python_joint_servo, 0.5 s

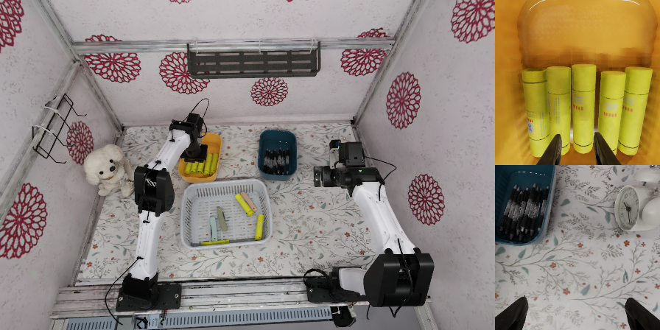R joints 0 75 64 -44 -1 -1, 339 -306 194, 56 0 -83, 1 -100 1, 91. L joints -15 145 136 -69 -2 -7, 514 180 54, 17 -2 -99, -12 -99 0, 31. Camera -113 1 951, 55 -3 -83, -4 -100 1
right.servo_j([-0.004, 1.317, 1.118, -0.771, -0.024, -0.020])
right.gripper.move(0.091)
left.servo_j([-0.255, 2.523, 2.366, -1.211, -0.028, -0.124])
left.gripper.move(0.031)

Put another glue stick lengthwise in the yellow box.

right.gripper.move(0.092)
left.servo_j([-0.340, 2.314, 2.309, -1.278, 0.017, -0.250])
left.gripper.move(0.030)
